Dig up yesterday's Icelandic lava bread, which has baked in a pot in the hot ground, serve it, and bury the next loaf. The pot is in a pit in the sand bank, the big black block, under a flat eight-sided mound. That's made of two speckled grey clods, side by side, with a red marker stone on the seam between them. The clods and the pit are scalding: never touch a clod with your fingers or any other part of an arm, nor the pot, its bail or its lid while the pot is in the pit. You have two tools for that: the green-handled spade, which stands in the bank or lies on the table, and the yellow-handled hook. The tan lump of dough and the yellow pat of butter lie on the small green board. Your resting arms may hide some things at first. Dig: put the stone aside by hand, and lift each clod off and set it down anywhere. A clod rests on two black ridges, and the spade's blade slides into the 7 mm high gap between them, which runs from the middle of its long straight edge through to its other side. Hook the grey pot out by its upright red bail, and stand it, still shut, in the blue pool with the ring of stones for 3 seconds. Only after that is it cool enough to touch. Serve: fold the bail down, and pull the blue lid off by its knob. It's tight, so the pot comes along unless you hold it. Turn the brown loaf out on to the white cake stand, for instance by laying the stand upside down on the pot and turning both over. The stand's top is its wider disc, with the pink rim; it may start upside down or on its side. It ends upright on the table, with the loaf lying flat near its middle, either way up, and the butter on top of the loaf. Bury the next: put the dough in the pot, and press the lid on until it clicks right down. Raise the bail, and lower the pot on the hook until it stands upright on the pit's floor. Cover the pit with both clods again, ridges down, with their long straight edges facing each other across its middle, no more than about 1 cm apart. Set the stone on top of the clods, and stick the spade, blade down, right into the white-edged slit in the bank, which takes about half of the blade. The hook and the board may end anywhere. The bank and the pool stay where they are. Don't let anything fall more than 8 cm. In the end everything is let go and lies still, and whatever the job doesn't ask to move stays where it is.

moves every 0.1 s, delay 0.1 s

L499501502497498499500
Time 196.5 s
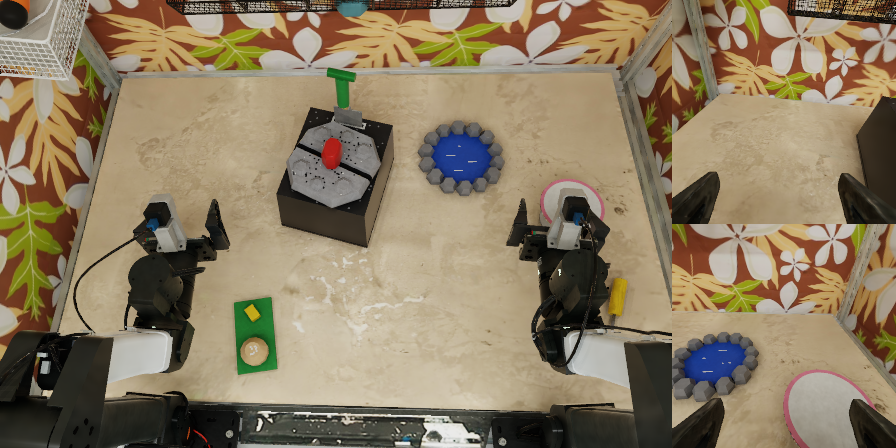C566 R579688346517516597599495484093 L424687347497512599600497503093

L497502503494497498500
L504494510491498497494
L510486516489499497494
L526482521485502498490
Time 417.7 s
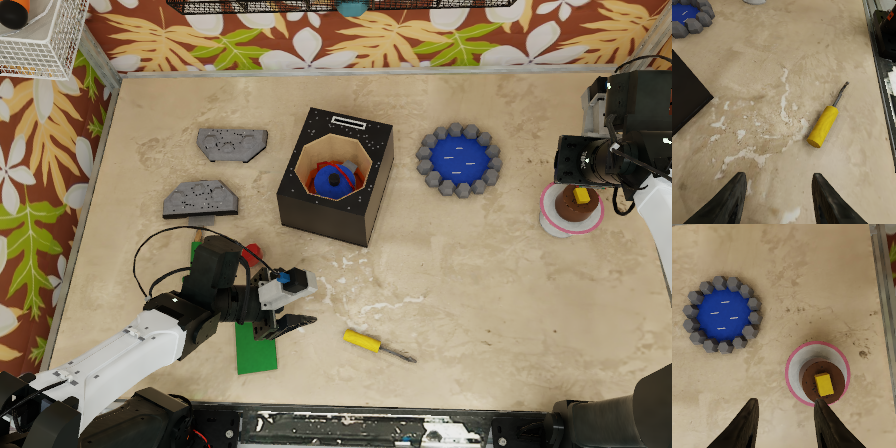C566 R580672353506585552599501486041 L473703304579559516522495403052

L447498534499455508500
L445497534500455506500
L443495535502455504500
L441491536505454502500
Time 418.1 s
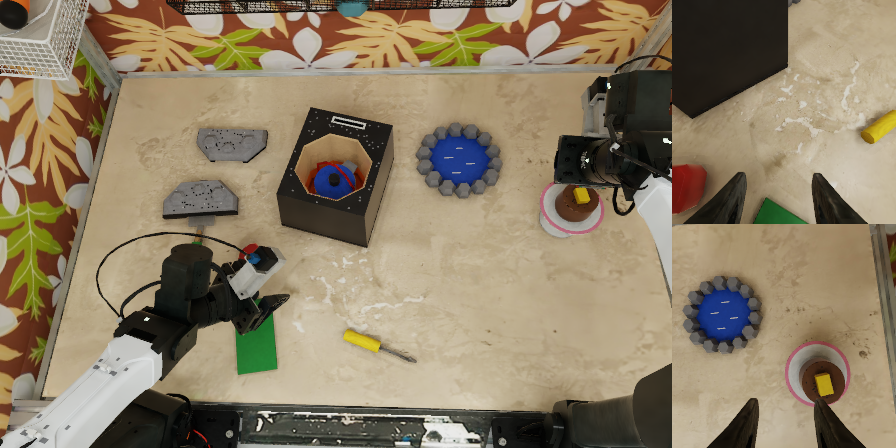C566 R580672353506585552599501486041 L459702313561565545561498420052

L439490535506455501500
L437489534508455500500
L434488533510455499500
L432487532511455498500
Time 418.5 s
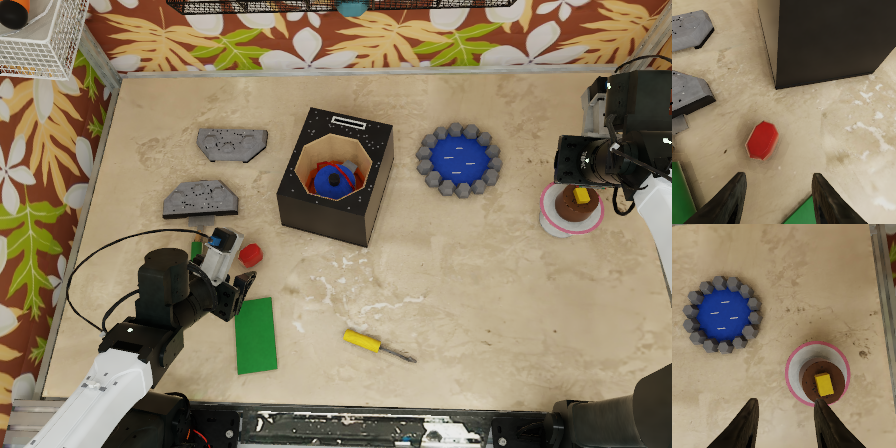C566 R580672353506585552599501486041 L440703322532566568591500458052

L432485534515458498500
L434484537518461499500
L452496526512473501500
L469504515506483501500
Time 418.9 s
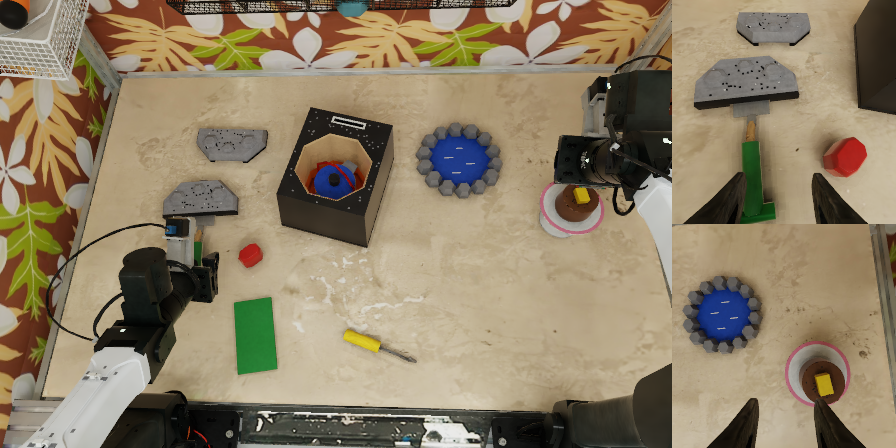C566 R580672353506585552599501486041 L423706330504564577600501494052

L484497510506491501500
L490491510507495501500
L492487510508496502500
L493487509507496502500
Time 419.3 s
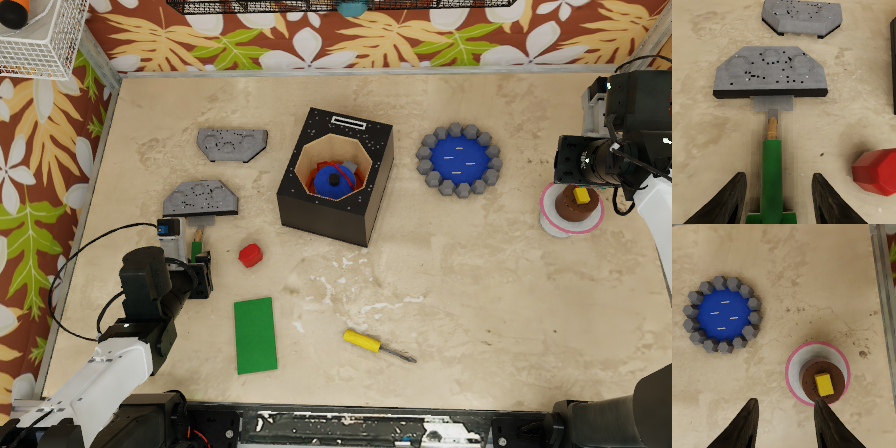C566 R580672353506585552599501486042 L421709330501564577600500498052

L493489508506496502500
L493489508506497501500
L495490507506497501500
L496492505504498501500
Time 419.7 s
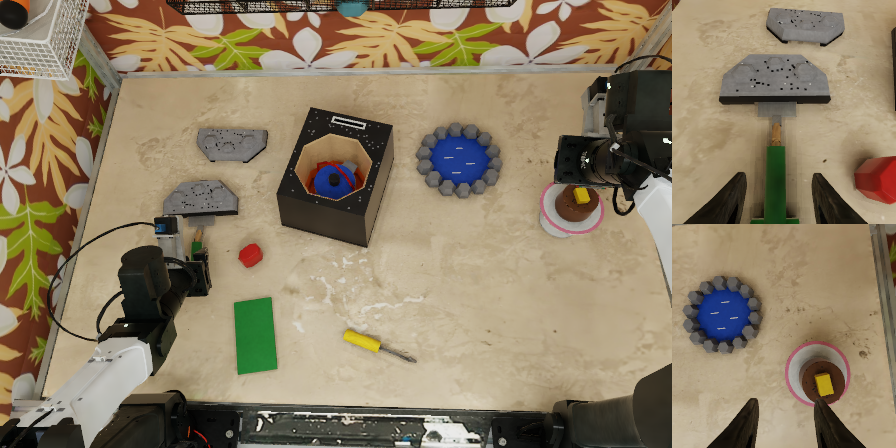C566 R580672353506585552599501486042 L420707332499562579600501500052

L498496503
hold
hold
hold
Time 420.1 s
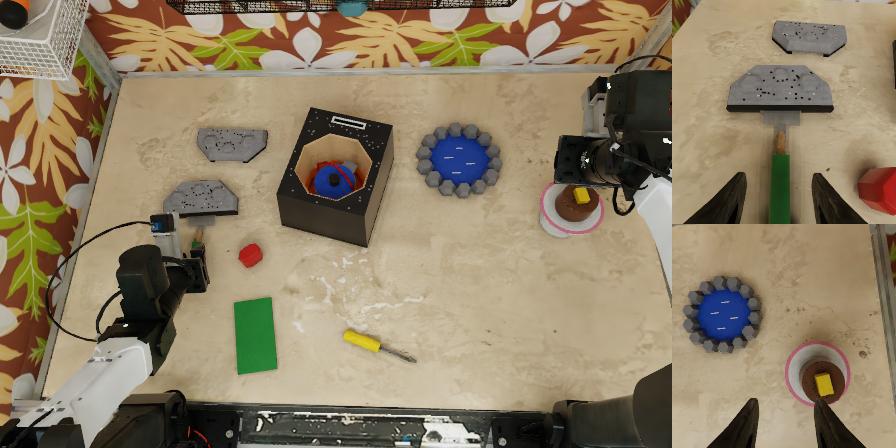C566 R580672353506585552599501486042 L419706333497560580600502502052

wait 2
L501507501497500499500
L500512503494500499500
L500520507490500499500
L500521512489500499500
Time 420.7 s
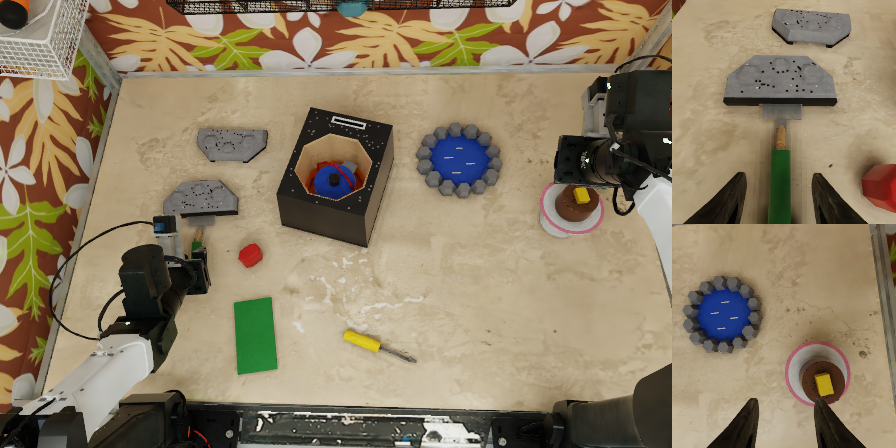C566 R580672353506585552599501486042 L419711332497565576600502502052

L500518515490500499500
L500517514491500499500
L500509509495500499500
L500503506
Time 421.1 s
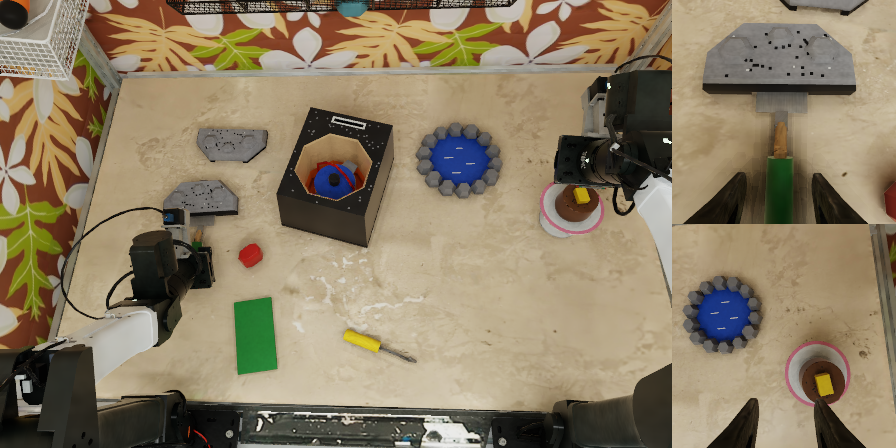C566 R580672353506585552599501486042 L419717335498573568600502502052

L500498503
L500497504
L500497504
L500497503
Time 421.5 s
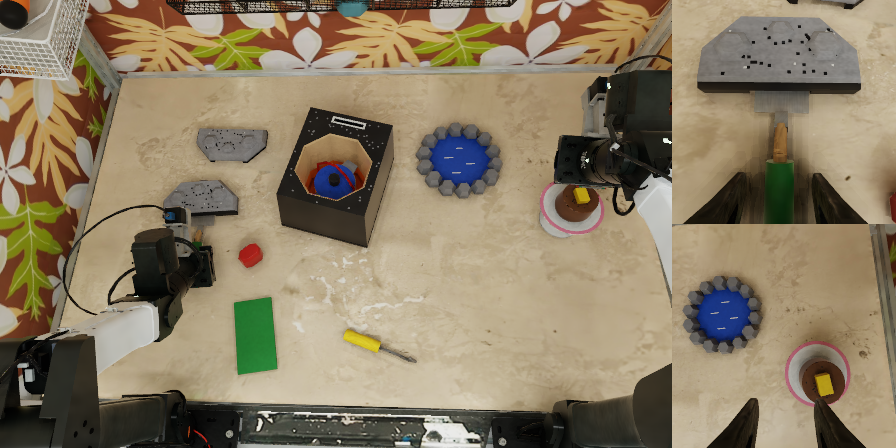C566 R580672353506585552599501486042 L419717335498573568600502502052

L500498502
hold
hold
hold
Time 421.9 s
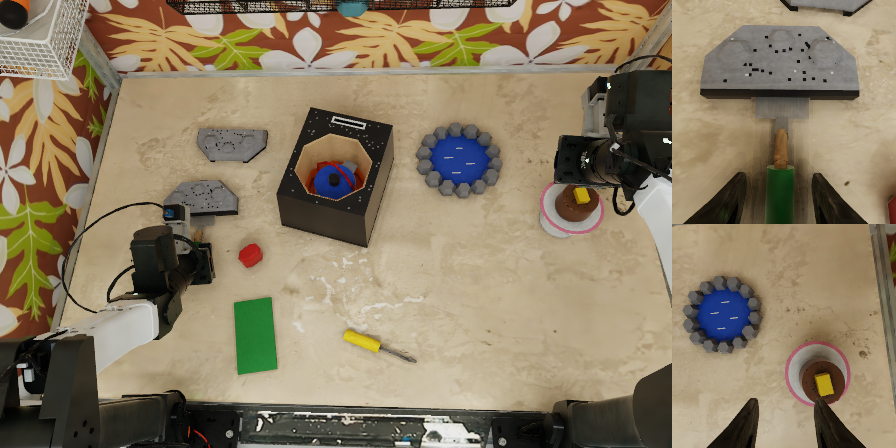C566 R580672353506585552599501486042 L419717336497573568600502502052

hold
hold
hold
hold
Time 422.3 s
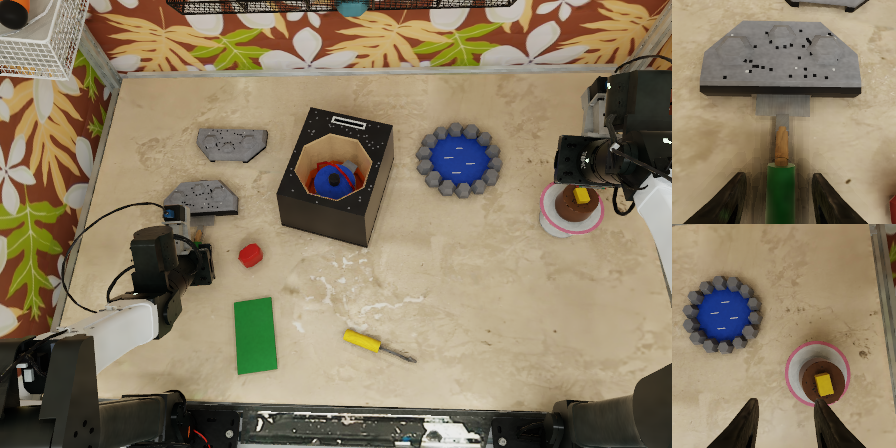C566 R580672353506585552599501486042 L419717336497574568600502502052

L501499501501500500460
L501500501501500500460
L500500501501500500467
L500500501500500500481
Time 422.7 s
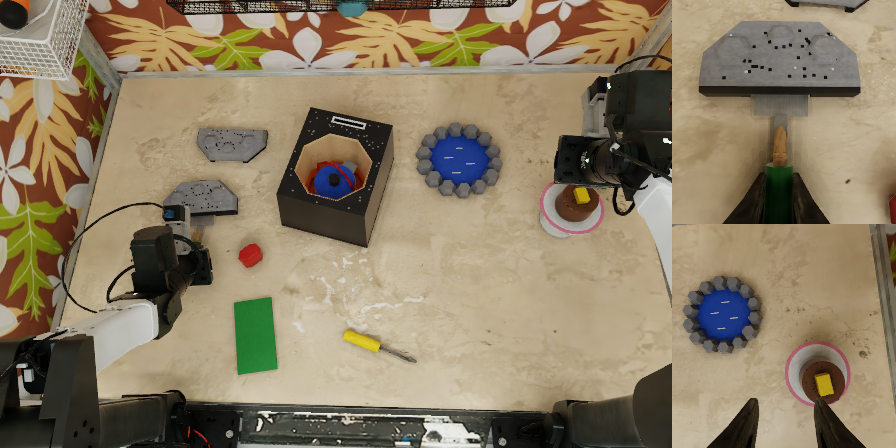C566 R580672353506585552599501486042 L419717336497574568600501502020

L500500501500500500482
L500499501501500500482
L500494503502501501490
L500489505504501501490
L499482504507500501490
L499475503509499501490
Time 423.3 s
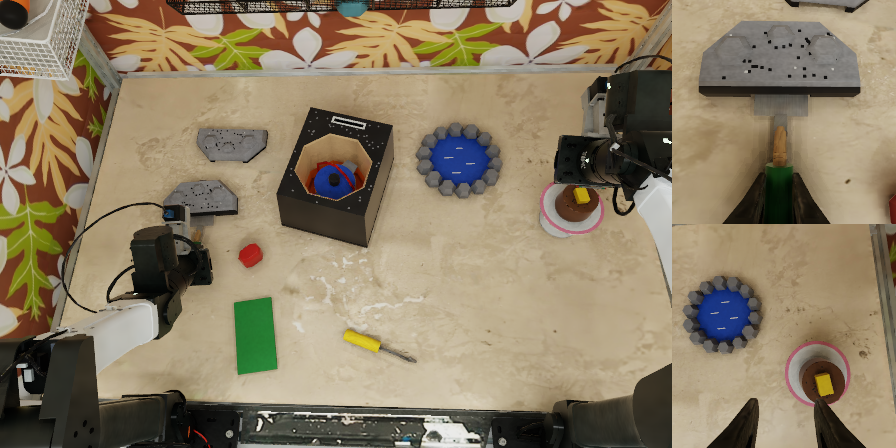C566 R580672353506585552599501486042 L419716336497573568600501502020

L498469502510498501490
L497469499508497501490
L501475499503497501490
L504477502499498501490
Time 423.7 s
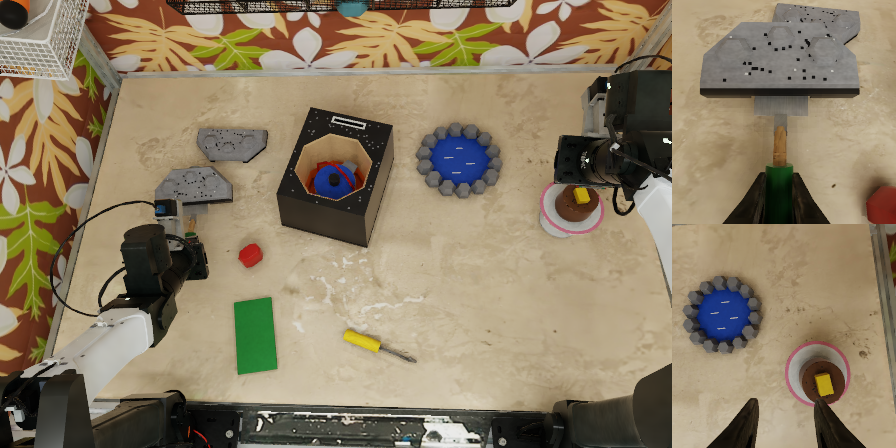C566 R580672353506585552599501486042 L418707337497567575600501504020

L509472509
L514464516500501501490
L519460518501503501490
L521459517500504502490
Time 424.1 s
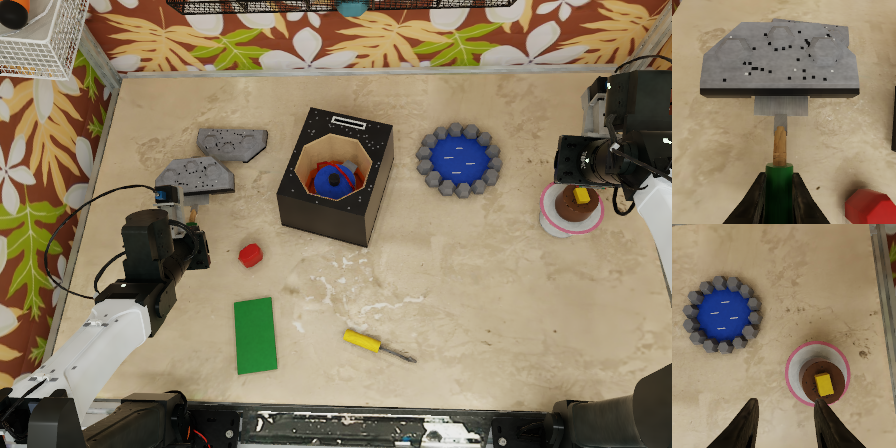C566 R580672353506585552599501486042 L423699341498568573600501502020

L527459516500506502490
L530461515499508502490
L536463513498510502490
L540465512496512502490
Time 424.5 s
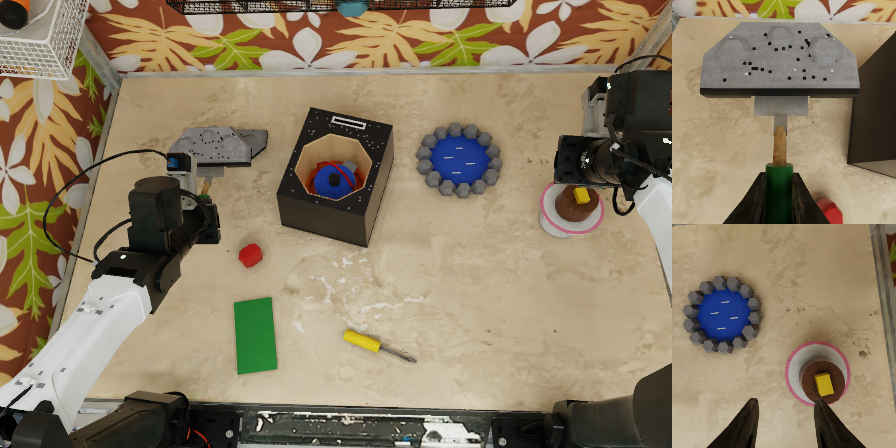C566 R580672353506585552599501486042 L433685347505567574600501493020

L550467508496516503490
L558468505496521502490
L563472500497523502490
L565474497498525502490
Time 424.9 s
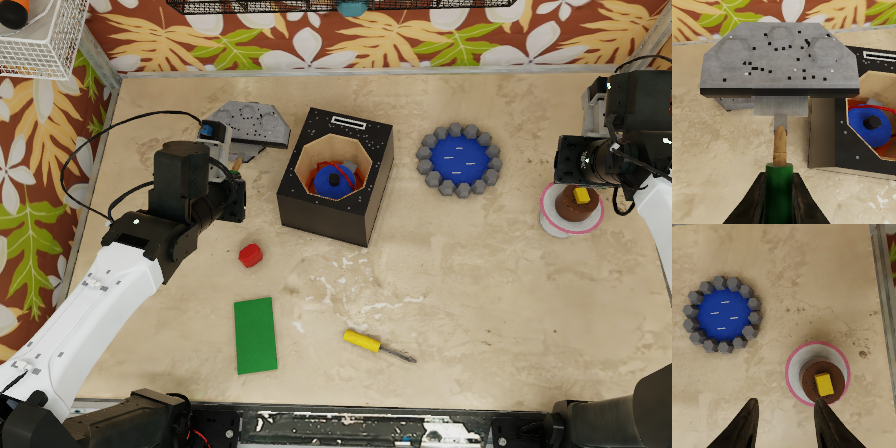C566 R580672353506585552599501486042 L448675350515569571597501478020

L566479494500525502490
L567481493502525501490
L555490494502520501490
L544496495503516500490
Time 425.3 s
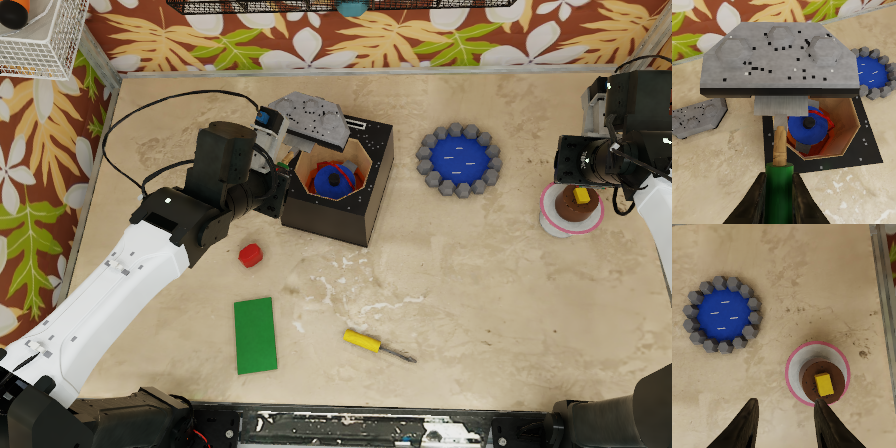C566 R580672353506585552599501486042 L471670348533570563588501452020

L525506497501509501490
L513511500499505502490
L506514503499502503490
L504516503498502503490
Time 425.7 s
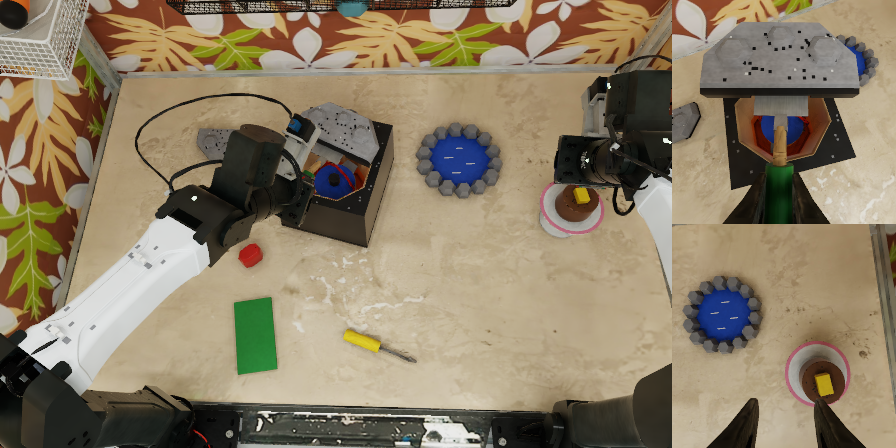C566 R580672353506585552599501486042 L476673346536572559585501447020

L504516502498502503490
L503517501498502503490
L503512501499502502490
L503507500
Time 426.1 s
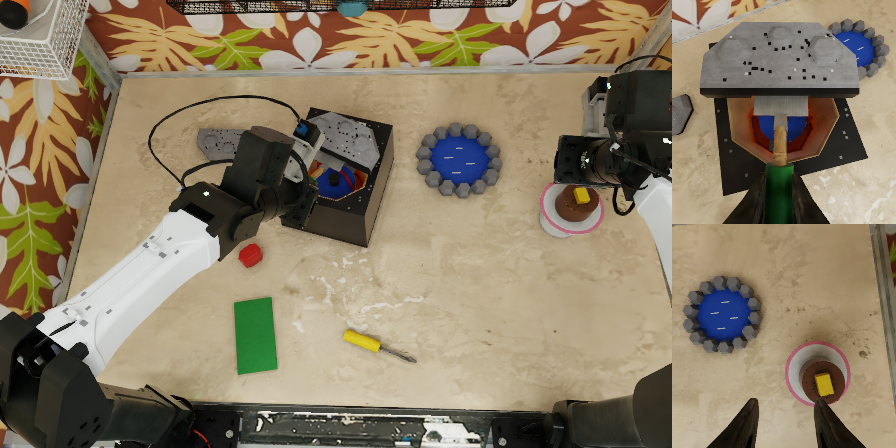C566 R580672353506585552599501486042 L476679347534576556585501447020

L503502500
L503501500
L503501500
L503501500
L502501500
hold
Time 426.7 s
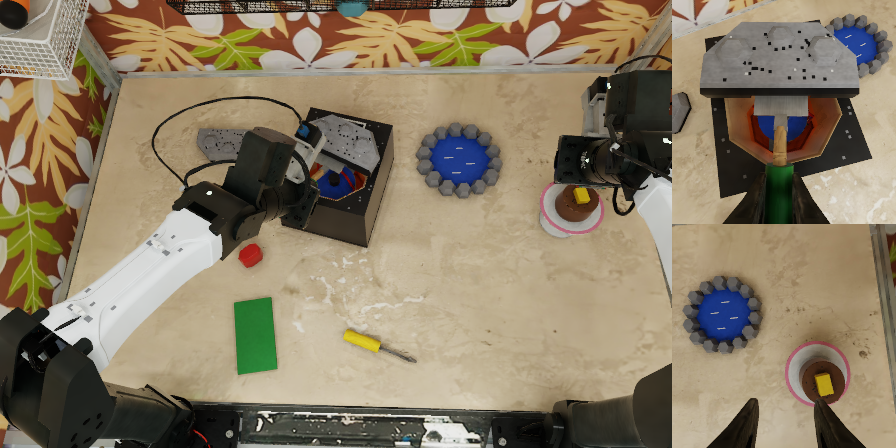C566 R580672353506585552599501486042 L476680347534576555585501447020

hold
L501498501
hold
hold
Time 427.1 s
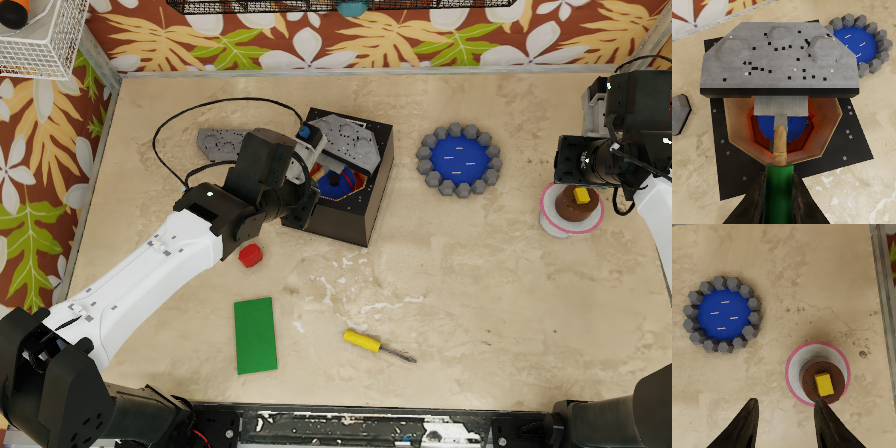C566 R580672353506585552599501486042 L476680347534576556584502446020

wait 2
L500502499
L500504499499500501490
L500506498
L501507498498500501490
